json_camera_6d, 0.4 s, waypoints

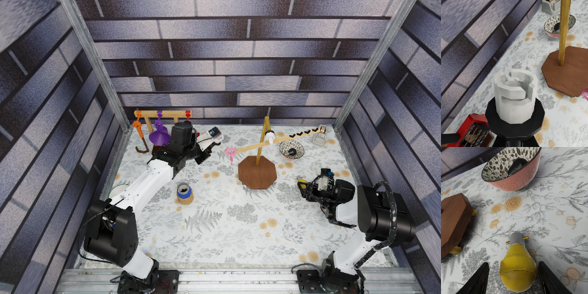R 369 165 975, -36 -33 87, 90 13 42, 55. L -37 -10 857, 56 -20 81, 54 82 -17, 13. Camera 893, 0 -63 -78
{"right": {"position": [0.369, 0.165, 0.975], "rotation": [0.252, -0.935, -0.248, 0.897, 0.129, 0.422], "gripper": 0.055}, "left": {"position": [-0.037, -0.010, 0.857], "rotation": [0.632, -0.531, -0.565, 0.539, 0.825, -0.173], "gripper": 0.013}}

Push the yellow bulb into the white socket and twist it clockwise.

{"right": {"position": [0.372, 0.162, 0.978], "rotation": [0.268, -0.929, -0.257, 0.902, 0.148, 0.406], "gripper": 0.054}, "left": {"position": [-0.037, -0.010, 0.857], "rotation": [0.631, -0.531, -0.566, 0.539, 0.824, -0.172], "gripper": 0.000}}
